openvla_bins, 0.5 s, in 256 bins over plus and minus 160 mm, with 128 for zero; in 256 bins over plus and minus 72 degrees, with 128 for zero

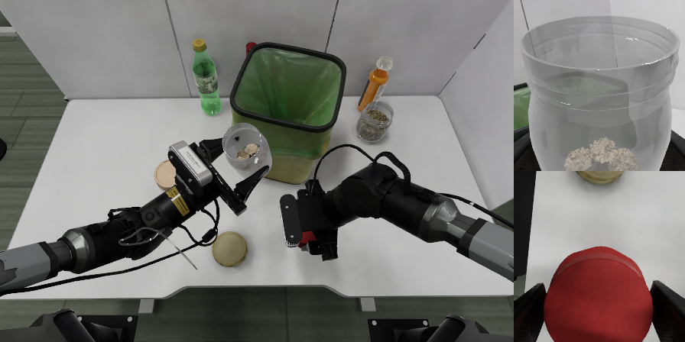R 93 114 599, -29 42 86, -14 -91 40, 71. L -15 -27 520, 78 -56 29, 63 73 -26, 71. Camera 722, -1 -50 -86

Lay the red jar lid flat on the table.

153 159 186 119 145 150 77 155 24 127 155 107 136 76
